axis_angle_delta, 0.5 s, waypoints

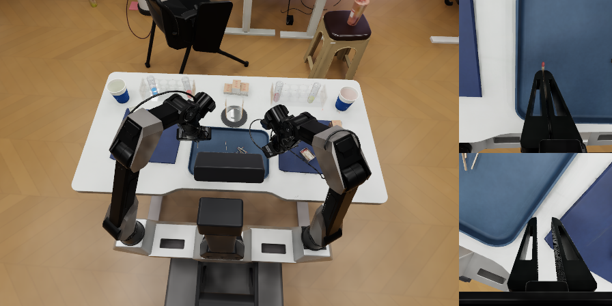R 276 -174 66, 19 13 -97, 52 -85 -1, 14. L 316 106 71, 23 -4 -97, 3 -100 4, 0. Camera -177 -21 909, 47 1 -88, 2 -100 1

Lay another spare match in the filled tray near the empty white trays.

right position: -0.2 7.8 -0.1; rotation: -0.40 -0.49 -0.77 1.0
left position: 0.7 8.3 0.1; rotation: 0.15 0.03 -0.99 7.3; gripper: 0.0
